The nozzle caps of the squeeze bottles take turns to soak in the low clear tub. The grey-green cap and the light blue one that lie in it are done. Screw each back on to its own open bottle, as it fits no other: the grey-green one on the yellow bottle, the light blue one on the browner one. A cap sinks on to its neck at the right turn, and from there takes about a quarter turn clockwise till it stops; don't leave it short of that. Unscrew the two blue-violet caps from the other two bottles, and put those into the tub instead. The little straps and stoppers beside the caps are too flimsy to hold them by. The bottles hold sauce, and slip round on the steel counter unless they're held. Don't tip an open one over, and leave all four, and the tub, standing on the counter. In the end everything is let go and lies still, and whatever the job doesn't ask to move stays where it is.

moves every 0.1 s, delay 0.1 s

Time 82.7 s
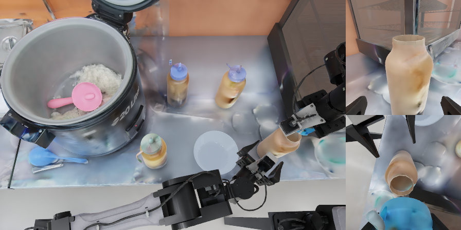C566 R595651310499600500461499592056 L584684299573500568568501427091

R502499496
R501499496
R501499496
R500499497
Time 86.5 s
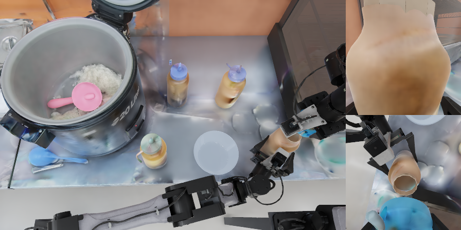C566 R596651309500600499462501593056 L598693308562492578578498438091

L497505506500497503500
L497505506500497504500
L497505506500497504500
L496506506500497504500
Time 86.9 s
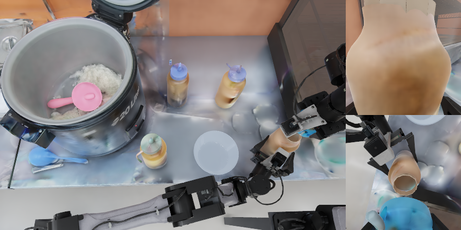C566 R596651309500600499462501593056 L598693308562492578578498438091

L497506506500497504500
L497505505500498503500
L498504504500498503500
L498503502
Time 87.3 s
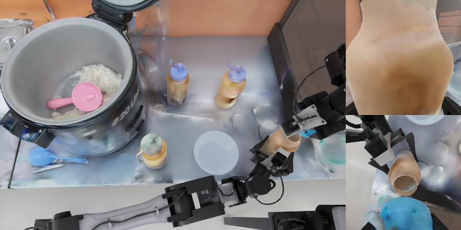C566 R596651309500600499462501593056 L598694308561493579579499439091

L499502501
hold
hold
L500500500500500499460
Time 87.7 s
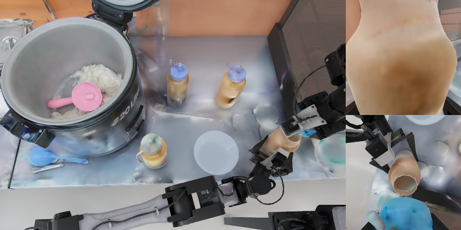C566 R596651309500600499462501593056 L598694308560494579580501439091

L500499500500500499460
L500500499500501499460
L501499499500501499460
L501499499500501499460
